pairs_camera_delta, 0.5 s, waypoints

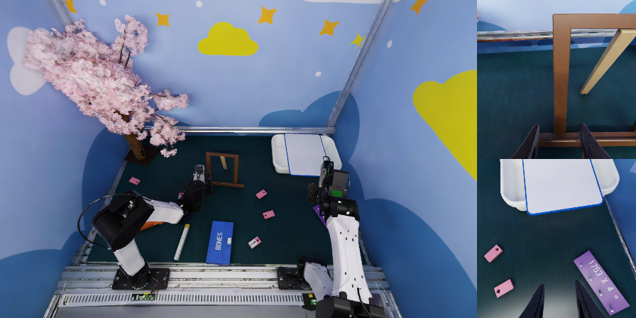R 303 124 786, 12 -2 99, 98 18 -11, 30. L -155 85 949, 12 -54 84, 99 10 -7, 40. Camera 894, 1 -63 -78

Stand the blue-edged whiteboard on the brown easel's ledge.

R: position x=+20 y=-22 z=+82 rotation rx=+11.7 ry=-15.5 rz=+30.2 grip=+1 | L: position x=-143 y=+15 z=-83 rotation rx=-20.1 ry=-5.8 rz=-0.7 grip=+1
